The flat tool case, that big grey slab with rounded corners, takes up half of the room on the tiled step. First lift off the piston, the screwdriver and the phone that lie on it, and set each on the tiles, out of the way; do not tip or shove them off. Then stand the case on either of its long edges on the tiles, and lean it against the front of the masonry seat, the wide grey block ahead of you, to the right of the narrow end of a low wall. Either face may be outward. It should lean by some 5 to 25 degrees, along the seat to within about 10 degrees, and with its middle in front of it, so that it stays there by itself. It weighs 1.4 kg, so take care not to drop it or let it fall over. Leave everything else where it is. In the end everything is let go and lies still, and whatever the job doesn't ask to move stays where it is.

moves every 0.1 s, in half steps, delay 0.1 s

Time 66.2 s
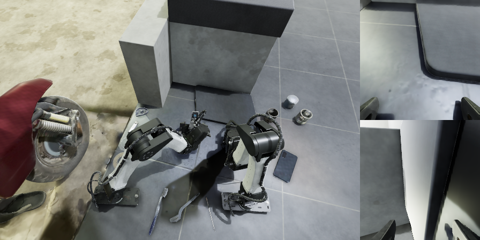C558 R561713380517535592496594465064 L514720388511547587599501487094

R492472507512500501500 L507452488506500495500
R492472507512500501500 L507452488508500496500
R497474508512500501500 L507454490508500496500
R500474510512502501500 L504464498506498495500
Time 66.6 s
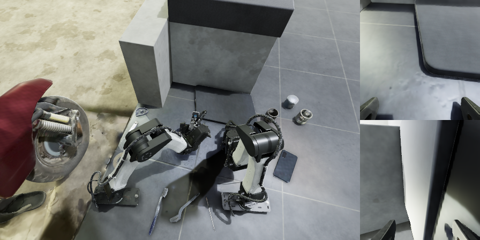C558 R559713380516535592497594465064 L515717386513547587599500485094

R503474510512502501500 L498478503504498498500
R503474510510502503500 L495494504
R503476510510502503500 L493502502
R501482508509502502500 L495502504
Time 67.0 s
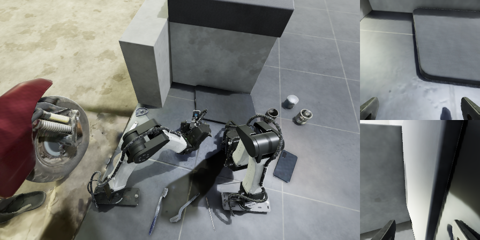C558 R559711380515533593496594467064 L515714387513545588599499486094

R504490505 L496502502
R502496504
hold
R499504502
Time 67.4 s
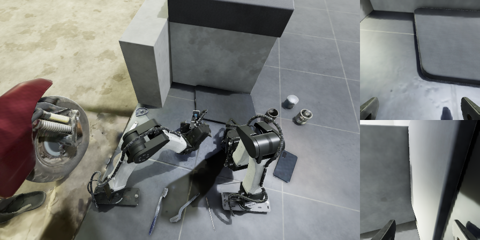C558 R559710381516530594495595470064 L515714386513545588599500486094

R499504502
R502504501
R502504501
R499506502
R497506500
R499504502
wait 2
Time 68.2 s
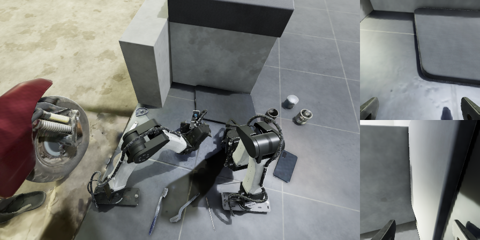C558 R559710381516530594495595470064 L515714386513545588599500486094

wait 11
R499506502 L508512509
R499510504 L515524516502502501500
R499508504 L518526519
R500504507 L520534520500502503500
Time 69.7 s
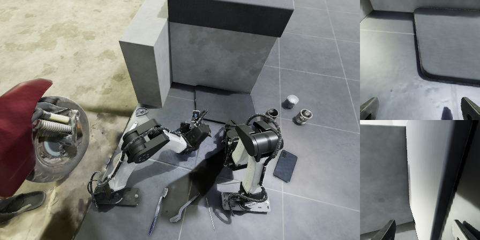C558 R559712381516532593496595468064 L515716387513545588599501485094

R500498507 L517534520
R498496509 L516530522
R500492507 L513524520
R500492507 L513522520
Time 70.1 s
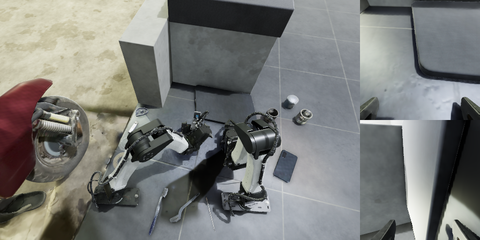C558 R559713382516532593496595468064 L516720388512546588599503485094

R500494507 L516522519500502497500
R501496508 L516524519
R502498507 L516528519
R502498504 L512530517
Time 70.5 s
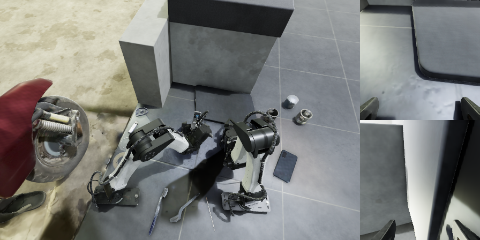C558 R559713383516531594496595469064 L516720389512545588599502486094

L510528513
L508528509
L508528509
L508528509
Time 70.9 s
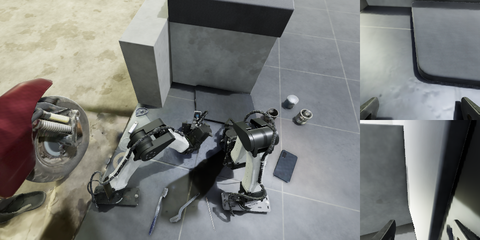C558 R559713383517531594496595470064 L517720389512545589599501486094

L508528509
L504526505496504502500
L500526500495504504500
L496526495494502505500
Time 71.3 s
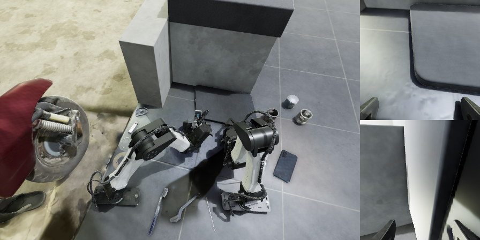C558 R560713383517531594496595470064 L518720391513543589599501486094

L496526495492502504500
L495524494492502504500
L495524494494502505500
L493524492494502505500
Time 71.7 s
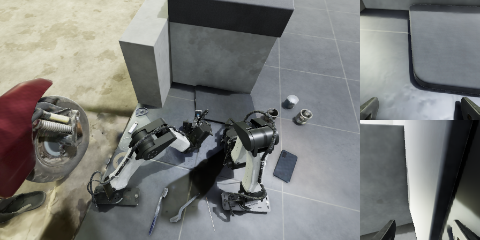C558 R559713383516530594496595470064 L518720392513543590599501485094

L493524492494502505500
L493524492494502505500
R502504501 L492532497492504511500
R502506504 L490538500490504517500
R502510507 L488538506488504519500
R501510508 L484538508490502520500
R501514508 L481536506491500518500
R500516507 L482534511491500516500
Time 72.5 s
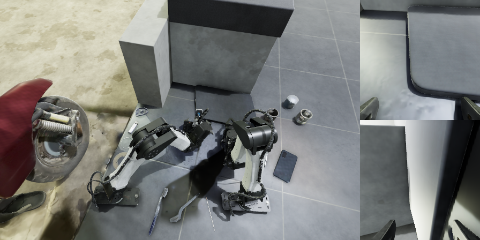C558 R560713384516528594495596472064 L519720393513542590599501485094

R499516504 L478528519494496511500
R499516502493500500500 L475520524495492506500
R499518502493500500500 L467504540501484496500
R499518502493500500500 L462494551504478488500
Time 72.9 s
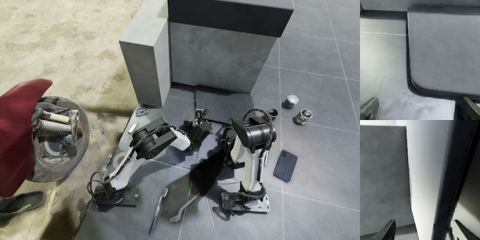C558 R560713384516527595495596473064 L519720393513542590599501485094

R499518502493500500500 L461490556504476485500
R500518500493500500500 L460480563507474478500
R500518497491500498500 L458472569508472473500
R501518496491500498500 L455466574511468468500
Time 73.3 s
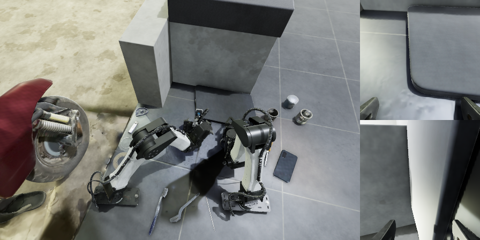C558 R560713385516527595495596473064 L519720393513542590599501485094

R501516496491500498500 L455466574511470468500
R501516496491500498500 L455460576512468464500
R502518494491500498500 L454456581513466462500
R500518493491500498500 L452452584514464458500
R500516493493500500500 L451448588515462456500
R500516493493500500500 L450442590516462452500
R500516493493500500500 L449442592517460450500
R500516493491500498500 L449442592517460450500
R500516493493500500500 L449442592517460450500
R500516493493500500500 L449442592516460452500
R500516493493500500500 L449442592516462452500
R500516493493500500500 L449442592517460450500
R500516493491500498500 L449442592516460452500
R500516493493500500500 L449442592517460450500
R500516493493500500500 L449442592517460450500
R502516494493500500500 L445430596520456437500
R500516493493500500500 L442416601522452424500
R500516493491500498500 L444414601520452420500
R500516493493500500500 L446414602520452417500
R500516493493500500500 L445414604520452417500
R502516494493500500500 L445414604520452417500
R500516493491500498500 L445414604520452417500
R500518493491500498500 L445414604520452417500
R500516493493500500500 L445414604520452417500
R502516494493500500500 L445414604520452417500
R500516493493500500500 L444414601520452417500
R500516493493500500500 L444414601520452417500
R500516493493500500500 L443414600520452417500
R500516493493500500500 L444414598520452417500
R500516493491500498500 L442414597519450414500
R500516493493500500500 L442414597519450412500
R500516493493500500500 L441414596517450410500
R500516493493500500500 L441414596517450408500
R500516493493500500500 L441414596517450408500
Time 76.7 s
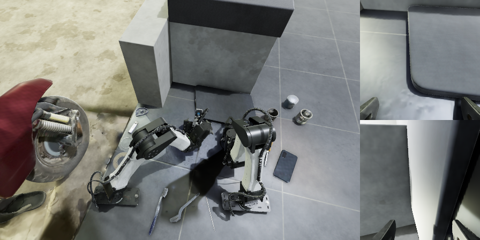C558 R560713385516527595495596473064 L519720393514543589599498486094

R500516493491500498500 L439414594517450408500
R500516493493500500500 L439416594517452410500
R500516493493500500500 L438418596516452412500
R500516493493500500500 L440420597515452414500
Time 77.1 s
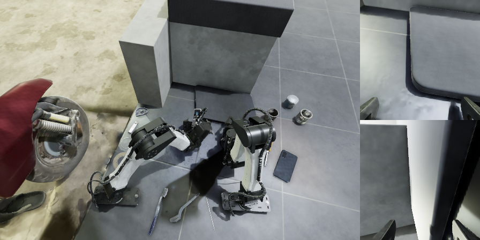C558 R560713385516527595495596473064 L519719393515543589599492488094

R500516493493500500500 L438420599516452415500
R500516493493500500500 L438422599515452416500
R500516493493500500500 L438422599515452416500
R500516493493500500500 L438424599514452415500
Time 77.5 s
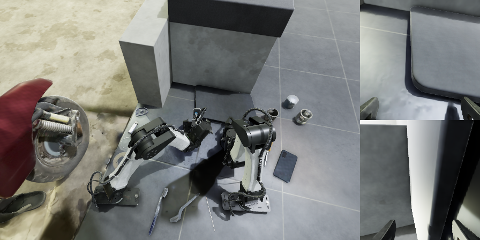C558 R560713385516527595495596473064 L519719393515543589599489488094

R500516493493500500500 L438424599514452415500
R500516493493500500500 L438424599514454415500
R500516493493500500500 L437424598514454418500
R500516493493500500500 L437426598516454419500
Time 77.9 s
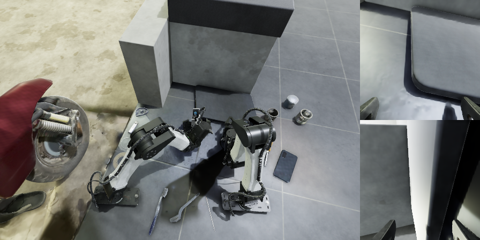C558 R560713385516527595495596473064 L519718393516543589598485489094

R500516493491500498500 L437428600516454422500
R500516493491500498500 L437428600515454424500
R500516493493500500500 L437428600515454424500
R502516494493500500500 L437428600515454424500
R500516493493500500500 L437428600515454424500
R500516493493500500500 L437428600515454424500
R500516493493500500500 L437428598515454424500
R500516493493500500500 L437428598515454424500
R500516493491500498500 L437428598516454425500
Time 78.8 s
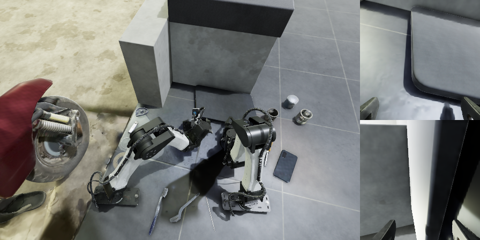C558 R560713385516527595495596473064 L519718393516543589598484490094

R500516493493500500500 L437428598516454425500
R500516493493500500500 L436428599516454425500
R502516494493500500500 L440428597515456426500
R501516496493500500500 L444426595515456426500
R503520500491500498500 L444428595515456426500
R503522502493500500500 L442426597515456426500
R506522509493500500500 L442426597515456426500
R506522512491500498500 L442428597515456426500
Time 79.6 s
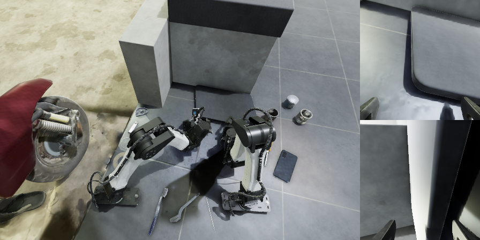C558 R560713387517527595495596474064 L519718393516543589598484490094

R507520518490500500500 L444428595515456426500
R507516520490498500500 L442426597515456426500
R508516523490498500500 L442426597515456426500
R508514523490498500500 L442428597515456426500
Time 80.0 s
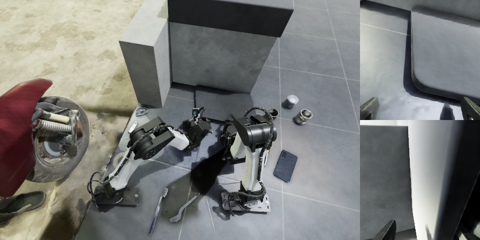C558 R562713391517527595495596474063 L519718393516543589598484490094

R506510522491498498500 L449426592515460426500
R506508519491498498500 L457424588515462426500
R503508510493498500500 L470438577512470441500
R501508506493498500500 L480454567510478457500
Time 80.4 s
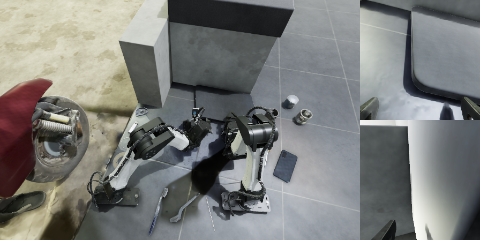C558 R563713395517528594495596473063 L520718393517543589598483490094

R500506503494498498500 L489460554508484463500
R500506503494498498500 L499466542506490469500
R500506503494498498500 L506474529504496475500
R500506503494498498500 L513478520503502480500
R500506503494498498500 L515480516503504482500
R500506503494498498500 L513476510502504484500
R500506503494498498500 L513472502502504484500
R500506503494498498500 L512470497502504484500
R500506503494498498500 L510468493504504485500
R500506503494498498500 L511466488502504487500
R500506503494498498500 L510464483502504487500
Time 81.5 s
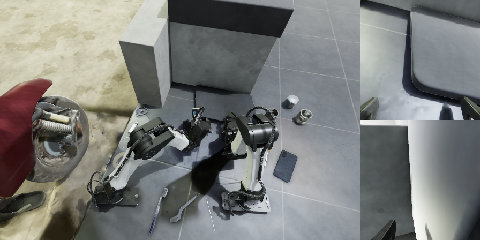C558 R563713395517528594495596473063 L520718393517543589598482489094

R500506503494498498500 L508462479501504488500
R500506503494498498500 L507460478503504490500
R500506503494498498500 L506462482502504491500
R500506503494498498500 L506462485502502491500
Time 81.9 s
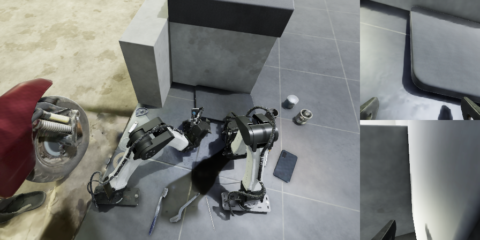C558 R563713395517528594495596473063 L519718392519543588598481489094

R500506503494498498500 L506462485502502491500
R500506503494498498500 L506462485502502491500
R500506503494498498500 L506462485502502491500
R500506503494498498500 L508464489503500492500
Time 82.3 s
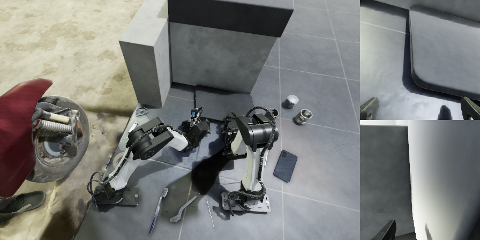C558 R563713395517528594495596473063 L519718391520544588597480488094

R500506503494498498500 L509464494505500494500
R500506503494498498500 L507468500506498495500
R500506503494498498500 L502478504505498496500
R500506503494498498500 L498490506
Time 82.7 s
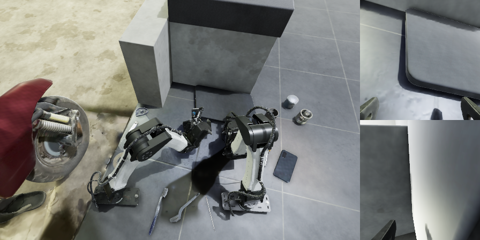C558 R563713395517528594495596473063 L521714390522543588596478486094

R500506503494498498500 L496496505
R500506503494498498500 L498496503
R500506503494498498500 L498496503
R500506503494498498500 L496496505
R500506503494498498500 L498496503
R500506503494498498500 L498496503
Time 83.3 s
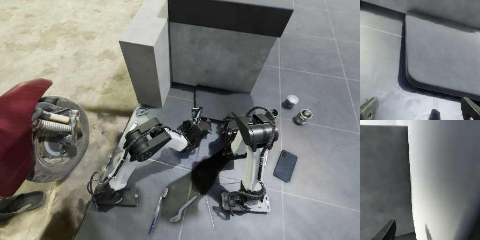C558 R563713395517528594495596473063 L521714390522542588597478487094

R500506503494498498500 L500496503
R500506503494498498500
R500506503494498498500
R500506503494498498500
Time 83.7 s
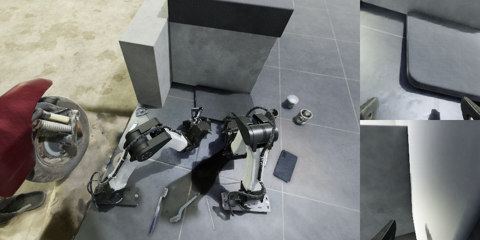C558 R563713395517528594495596473064 L520714390521542588597478487094

R500506503494498498500
R498500496500508500478 L492488477502500501500
R497494488504518501478 L480480453501500506500
R495470494513518502468 L461468446501500508500
R500442503525518504480 L450456450501500508500
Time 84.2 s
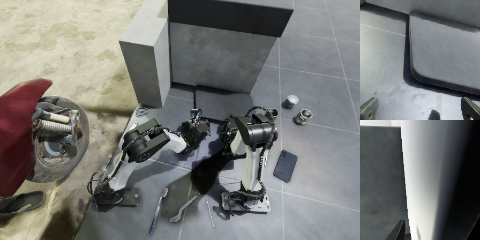C558 R562716393521531593494595469033 L518711385521542588597480486094

R500430510531512506467 L458470473500498507500
R499418514534508505473 L471492488498498509500
R499414514535506504474 L486514495494500511500
R498408516536506505475 L488526493493500512500
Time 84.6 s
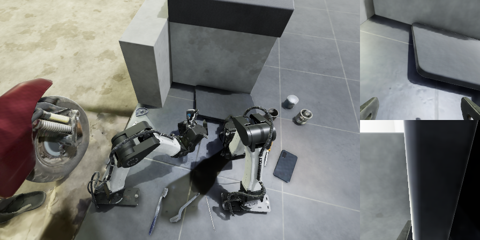C558 R563714393523528593492596473025 L514704382521539590597478487094

R498398516538506506476 L488526493493500512500
R496388515538506509490 L488526493493500512500
R496368515536504509490 L489522494494500511500
R495352514532504511478 L491518496496500509500
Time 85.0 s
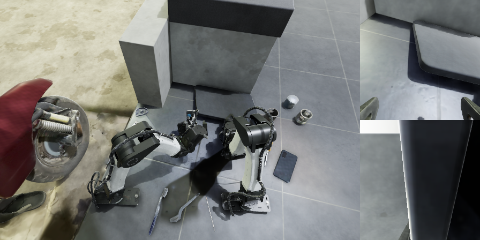C558 R563709394524525594493597476020 L514706382520541589597480487094

R494348511519504512481 L494512498498500506500
R495332514516504515480 L497508498
R494348518522504514481 L498506499
R492344527518502513490
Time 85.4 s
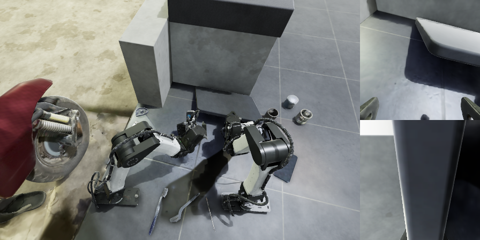C558 R563702392524536590490593465020 L513707381519542589598482487094

R493356532526502512490
R490342533518502513490
R489352532526500512490
R489338534519498512490
